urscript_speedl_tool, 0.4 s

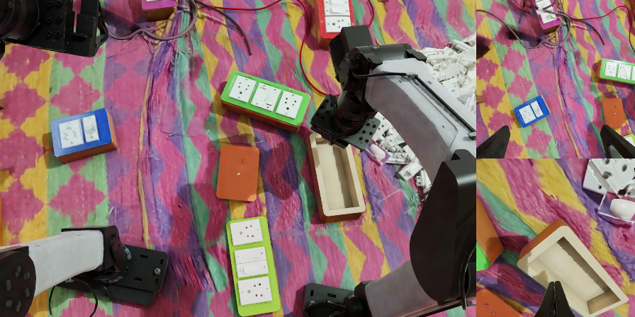R 185 633 257, 1 100 -1, 84 -2 -55, 3. L -226 381 315, 9 87 49, 98 1 -19, 95. Camera 704, 0 94 33, 100 0 0

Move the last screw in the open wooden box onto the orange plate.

speedl(in_tool([-0.201, -0.177, 0.013, -0.01, 0.00, -0.41]), a=5) # right
rq_move(255) # right
speedl(in_tool([0.000, 0.000, 0.000, 0.00, 0.00, 0.00]), a=5) # left
rq_move(0) # left
